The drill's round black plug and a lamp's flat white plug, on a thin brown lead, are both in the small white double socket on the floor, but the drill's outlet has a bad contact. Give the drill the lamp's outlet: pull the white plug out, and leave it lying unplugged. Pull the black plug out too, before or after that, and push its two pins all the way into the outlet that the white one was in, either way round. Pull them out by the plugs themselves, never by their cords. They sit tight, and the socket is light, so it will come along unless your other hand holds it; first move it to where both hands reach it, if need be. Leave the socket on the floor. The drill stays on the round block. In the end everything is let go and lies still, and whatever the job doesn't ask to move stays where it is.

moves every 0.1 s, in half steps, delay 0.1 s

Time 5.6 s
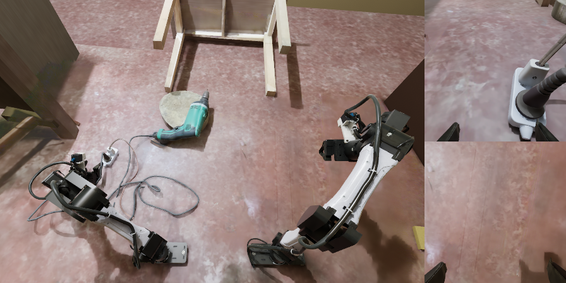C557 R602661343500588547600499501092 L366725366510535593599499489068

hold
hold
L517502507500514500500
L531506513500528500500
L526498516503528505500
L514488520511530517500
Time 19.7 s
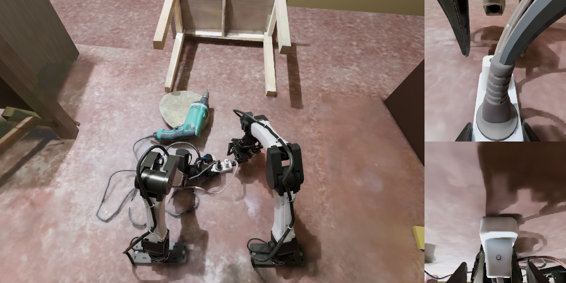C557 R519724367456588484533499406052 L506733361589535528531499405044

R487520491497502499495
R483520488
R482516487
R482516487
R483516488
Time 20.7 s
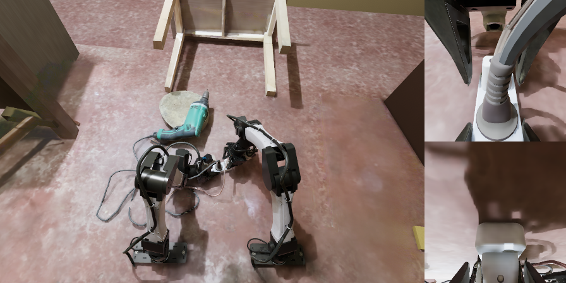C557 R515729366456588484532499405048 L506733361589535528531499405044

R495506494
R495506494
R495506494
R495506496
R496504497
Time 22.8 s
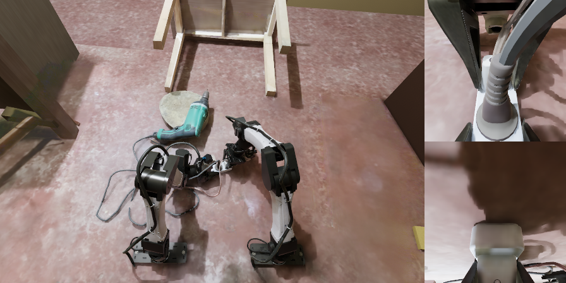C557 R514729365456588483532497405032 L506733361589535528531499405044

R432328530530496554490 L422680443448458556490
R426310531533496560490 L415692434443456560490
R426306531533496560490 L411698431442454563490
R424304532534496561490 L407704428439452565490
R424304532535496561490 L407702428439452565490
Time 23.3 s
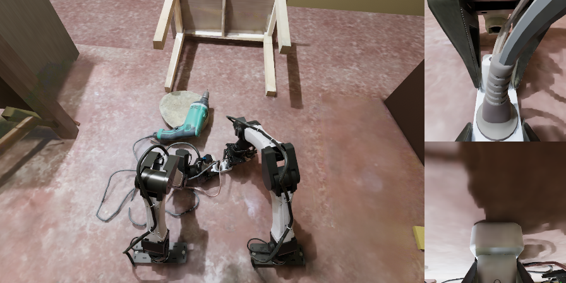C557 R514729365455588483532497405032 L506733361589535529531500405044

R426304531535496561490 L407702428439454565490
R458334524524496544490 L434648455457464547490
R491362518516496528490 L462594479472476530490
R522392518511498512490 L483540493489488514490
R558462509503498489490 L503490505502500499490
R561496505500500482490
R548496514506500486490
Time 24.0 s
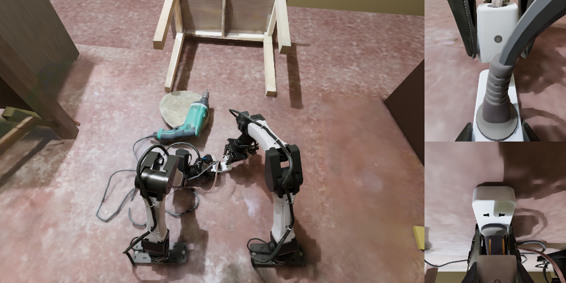C557 R515719364452585480532497405032 L506733361589535528530500405044

R529488517509498491490 L499504498
R522482516509498495490 L499506498
R519482515507498496490
R519480515508498498490
R514484515508500498490
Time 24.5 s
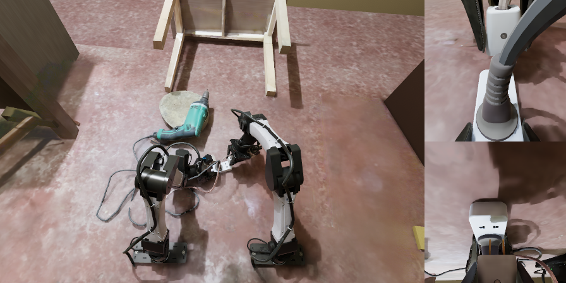C557 R518720364456587480533495406032 L506733361589535528530500405044

R512488510
R505490504
R501490502
R501492502
R500492500
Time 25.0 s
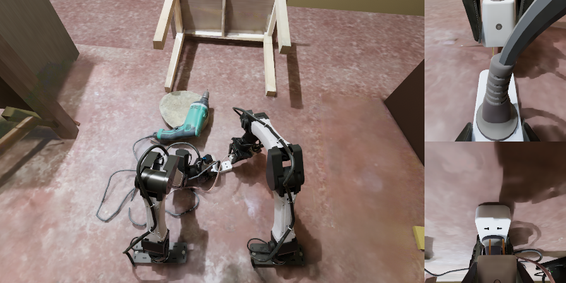C557 R520719366457588482533497406032 L506733361589535528530500405044

R500492500
R500492500
R500492500
R500492500
R500492500
R498492501
R498494501
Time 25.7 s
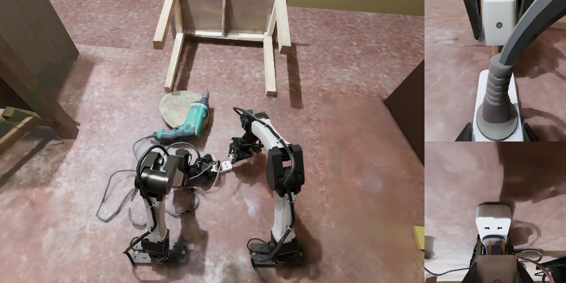C557 R520719366456588482533498406032 L506733361589535528531499405044

hold
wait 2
R524510486505500488490 L500500500
R548520471508500476490
R547522469505502475490
R558534464504502469490
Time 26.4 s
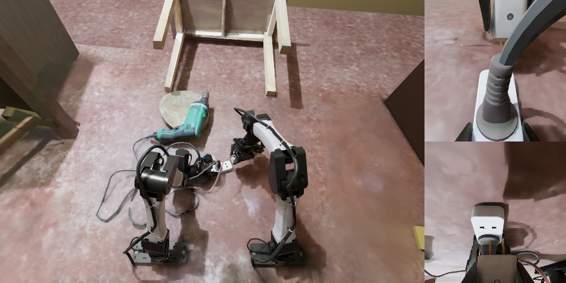C557 R523718364461591486533500406032 L506733361589536528531499405044

R569548458506502463490
R559544461502502470490
R563542461503502467490
R562542464505502466490
R561542460503502467490
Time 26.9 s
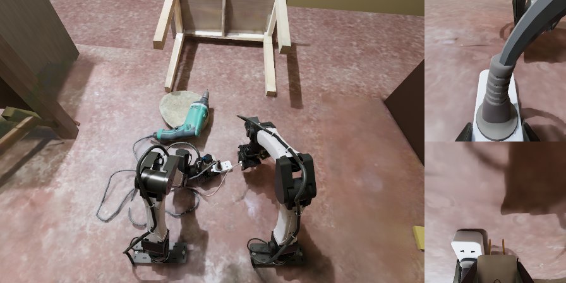C557 R534722357478597493533501406032 L506733361589536528531499405044

R557536466502504470490
R550534470502504472490
R546534472501504475490
R541532475500504478490
R535530476499502480490
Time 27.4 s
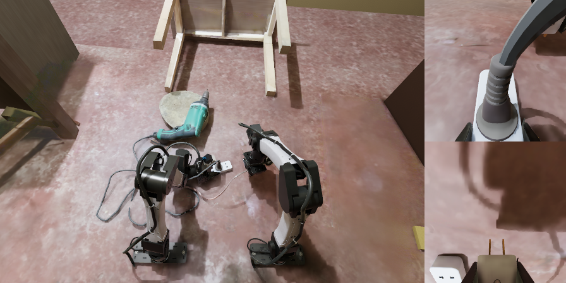C557 R541725353492600497533500406032 L506733361589536528531499405044

R531528477500502482490
R528526479499502485490
R520528483497502490490
R515534486496502493490
R513536486496502493490
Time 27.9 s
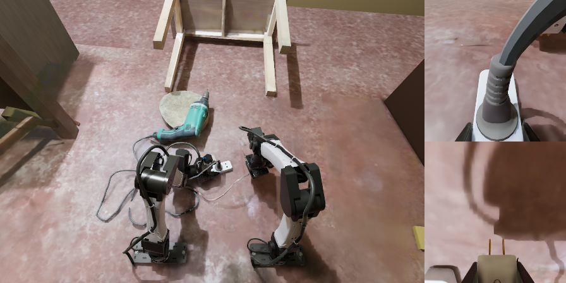C557 R544726352497600500533501406032 L506733361589536528531499405044

R512532485495502494519
R511528486495502494519
R511526486495502494516
R511526486493502495500
R510526484493502495500
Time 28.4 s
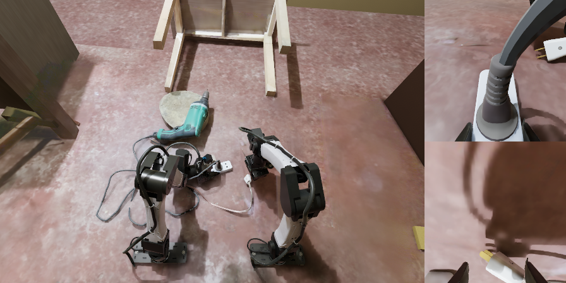C557 R544727352497600500533501406050 L506733361589536528531499405044

R510526484493502495500
R509524487493502495500
R505518493495502496500
R502514495
R502512495
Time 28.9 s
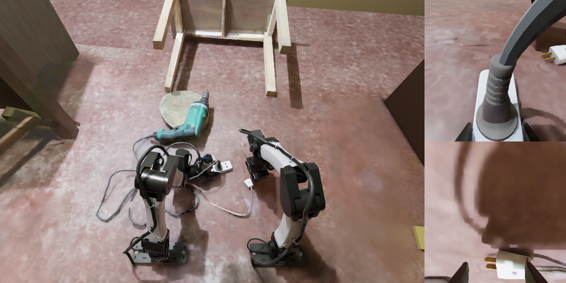C557 R545729351499600499532500405050 L506733361589536528531499405044

R500508496
R499504498
hold
hold
R493464508496500513500
R487426518491500527500
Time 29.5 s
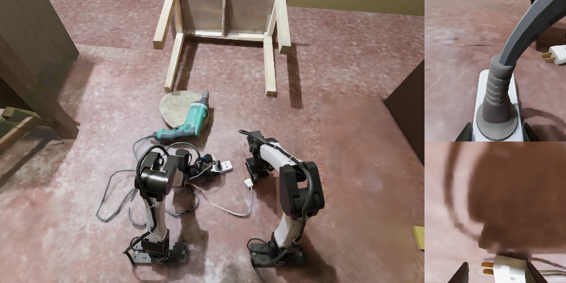C557 R546730349500600497531497405050 L506733361589536528531499405044

R456428541492500538500
R424448559499496543500
R417476544497494538500
R409488533492494538500
R402486537495496538500
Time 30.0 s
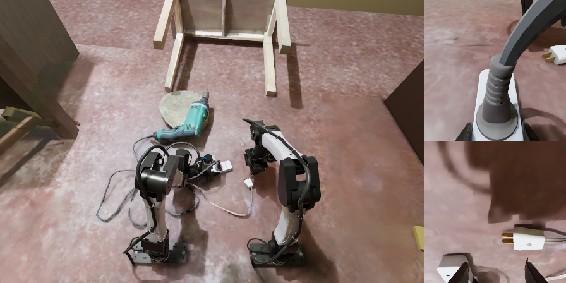C557 R540723356484598490530495405050 L506733361589536528531499405044

R402484537494498537500
R423482526495500530500
R433482523498500526500
R441480521498500523500
R441482521498500523500
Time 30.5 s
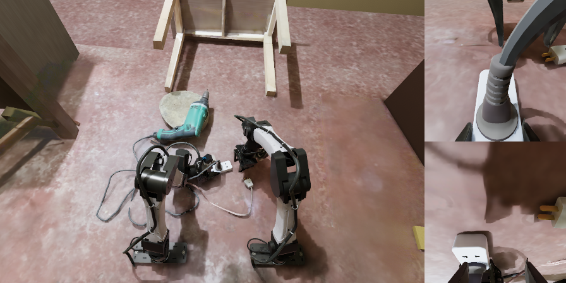C557 R526724361469594486531496405050 L506733361589536528531499405044

R446482518497500521500
R452482516498500519500
R456480516499500516500
R460480514499500516500
R463480515499498516500
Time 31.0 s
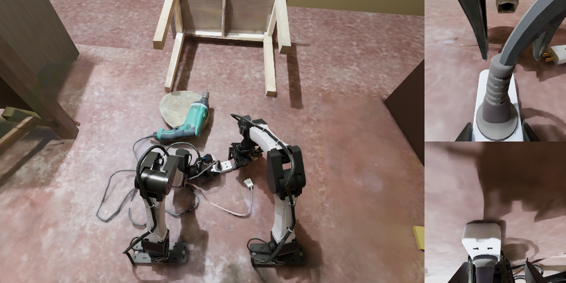C557 R521725363463591484531496405050 L506733361589536528531499405044

R464482514498498514500
R463482512500498513500
R469480509500498513500
R474480506501498511500
R479480508503500510500
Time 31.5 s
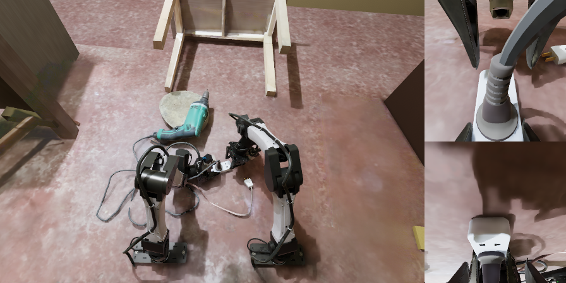C557 R518725364459590483531496405050 L506733361589536528531499405044

R481480507502500508500
R481480507502498508500
R481480507502498508500
R484484504501498506500
R489492501
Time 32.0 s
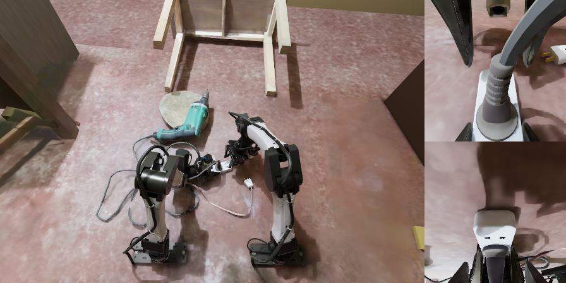C557 R516723365457589484531498405050 L506733361589536528531499405044

R496496500
hold
hold
hold
hold
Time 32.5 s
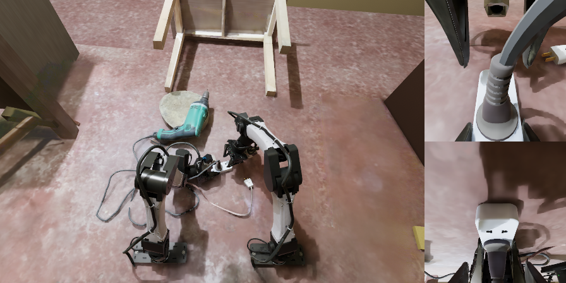C557 R515723365456588483531498405050 L506733361589536528531499405044

R486512494
R473520491
R473524487
R477530480
R485532479495502498500
R486532480495502498500
R487530480495502498500
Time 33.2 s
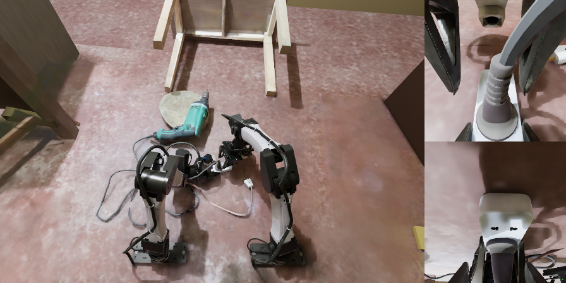C557 R509725365456588485533500406050 L506733361589536528531499405044

R490528480495502498500
R494524483495502498500
R494524483495502498494
R494526483495502498494
R495526482495502498500
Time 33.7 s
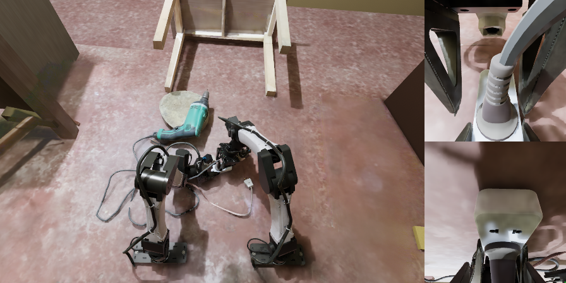C557 R506727364456588485533500406044 L506733361589536528531499405044

R499524485495502498500
R503520487495502498500
R503518487495502498500
R503516487
R503514489
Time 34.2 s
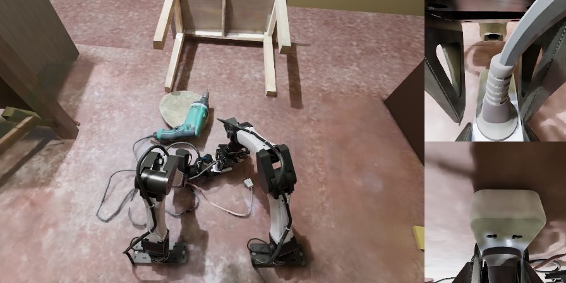C557 R506728363456588484533499405044 L506733361589536528531499405044

R503512489497502499460
R502506495497502499460
R501504497499500498464
R501504497499500498464
R501504497499500498464
R501504497
R501504497
R501504497
R501504497
R501504497
R501504497
R501504497
R501504497
R501504497
R501504497
R501504497
R501504497
R501504497
R493482504504500507490 L487534493490492507490
R485460510506500512490 L477568485480486514490
R474432515511500521490 L465596475472480523490
R464404523517500529490 L454622467464474532490
R457376526522500538490 L442644457456468538490
R448346531526498547490 L431662448451464545490
R445328533529498553490 L424674440447462550490
R439310534534498557490 L416688433442460554490
R439306534534498557490 L415692429441458557490
R439302534534496557490 L411698426440458558490
R439302534534496557490 L411698426440458558490
R437304534534496559490 L411698426440458558490
R472334530524498544490 L437646451456468542490
R507364528516498528490 L461594477472478525490
R535394525509498513490 L480542492488488513490
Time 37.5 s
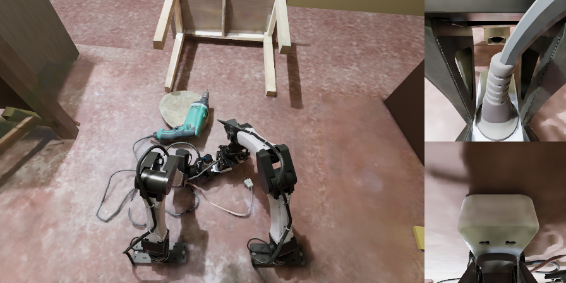C557 R507729361456588482532497405036 L507733361589536527530498405044

R565424527504498498490 L498492510506498499490
R553456529510496497490 L494502510
R532484528514496497490 L490508507
R514490527514496502490 L488510506
R509492522513496503490 L488510506
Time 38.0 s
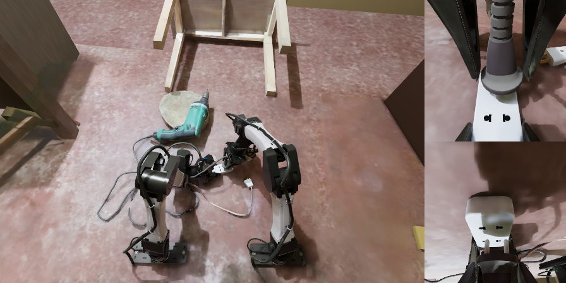C557 R514723363457588480530493405036 L507733360590536526529497404044

R508494516508496503490 L488510506
R510496511507496501490 L488510506
R508496512507496501490 L491510505
R509494513505496502490 L491510505
R509490513506496504490 L491510505
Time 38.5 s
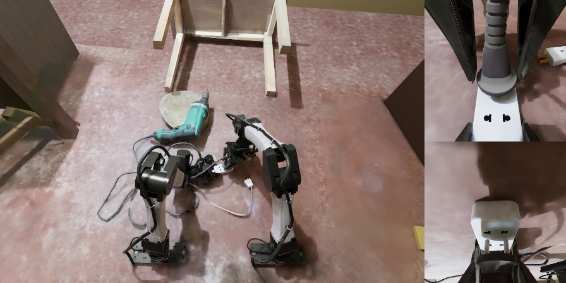C557 R514724363457588481531494405036 L507733360590536527529497404044

R509490513506498504490 L491510505
R507486514508498503490 L491510505
R506486512508498503490 L491510505
R506486512508498503490 L491510505
R505486511506498504490 L493510504
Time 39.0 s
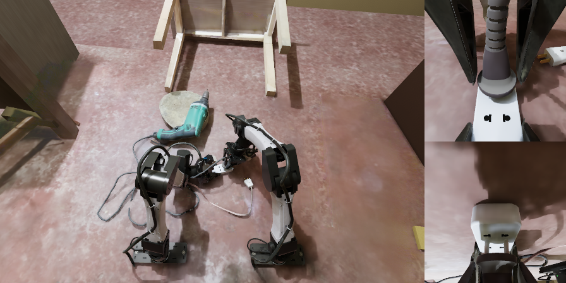C557 R514725363457588481532495405036 L507733360590536527529497404044

R503486510 L491510505
R500486509 L491510505
R497486508 L491510505
R496486506 L491510505
R496486506 L491510505
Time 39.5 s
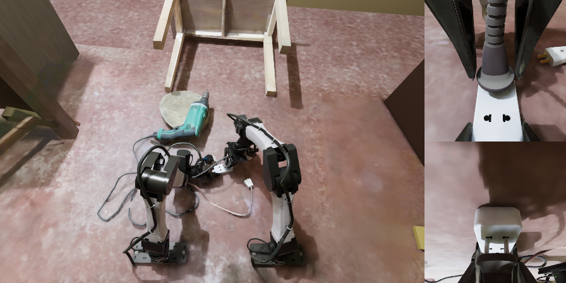C557 R515725364457588481533496406036 L507733360590536527529498404044

R498488505 L491510505
R497490504 L491510505
R498492501 L491510505
R498494501 L491510505
R498494501 L491510505
R500494500 L491510505
R500494500 L491510505
R500496500 L491510505
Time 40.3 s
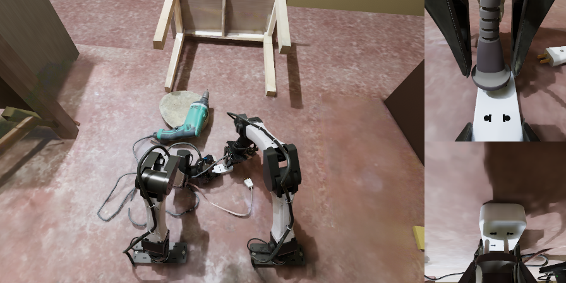C557 R515724365456588482533497406036 L507733360590536527529498404044

L491510505
L491510505
L491510505
L491510505
R504502495499502498490 L491510505
R509502491499506498490 L491510505
R513502486499508498490 L491510505
R514508484496506497490 L491510505
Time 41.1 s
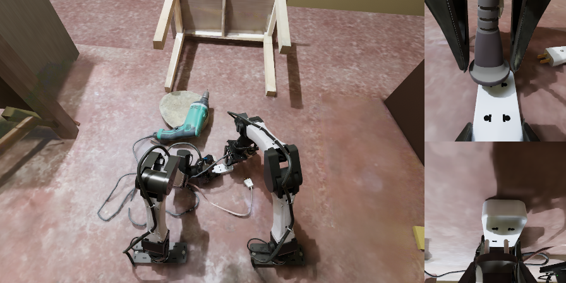C557 R515722365455588484532499405036 L507733360590536527529498404044

R510516484494506496490 L491510505
R506524486492504497490 L491510505
R504524487492502497490 L491510505
R505520488494502496490 L491510505
R503520487495502498490 L491510505
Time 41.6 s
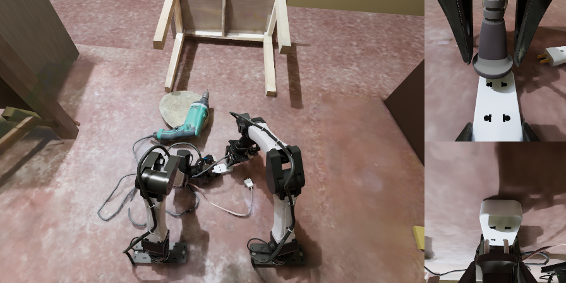C557 R516722365455588486530500405036 L507733360590536527529498404044

R503520487495502498490 L491510505
R504520487492502497490 L491510505
R504518487492502497490 L491510505
R503516489495502498490 L491510505
R502514490 L491510505
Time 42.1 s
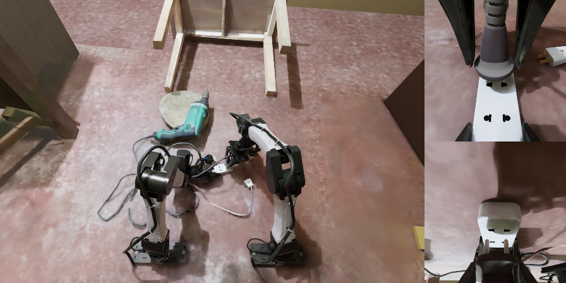C557 R516723364455588485530499405036 L507733360590536527529498404044

R502508495 L491510505
L491510505
L491510505
L491510505
L491510505
R499502503 L491510505
R498502505 L491510505
R496504506 L493510504
R498508505 L491510505
R498510505 L491510505
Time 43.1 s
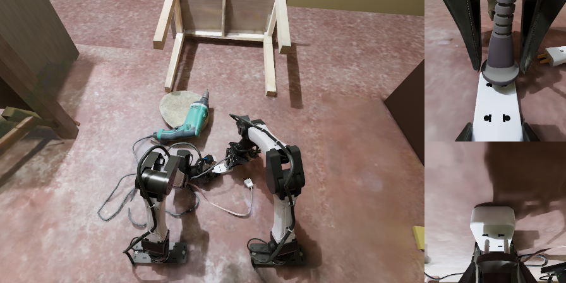C557 R517724363455588484529498404036 L507733360590535527529498404044

R499514503 L491510505
R503516496496500497490 L491510505
R503518489 L491510505
R505518488495500496490 L491510505
R504516491 L491510505
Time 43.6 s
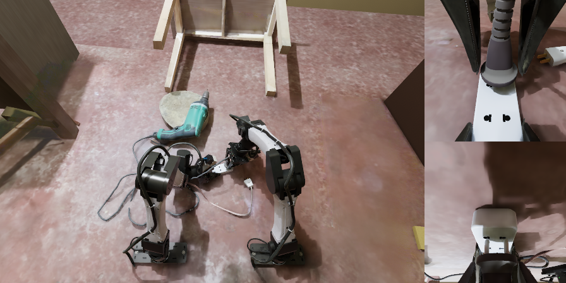C557 R517725363455588484529498404036 L507733360590535527529498404044

R504514498 L491510505
R503514501 L491510505
R500514504 L491510505
R500514509 L491510505
R500514509 L491510505
R500514509 L491510505
R500514509 L491510505
R500514509 L491510505
R501514506 L491510505
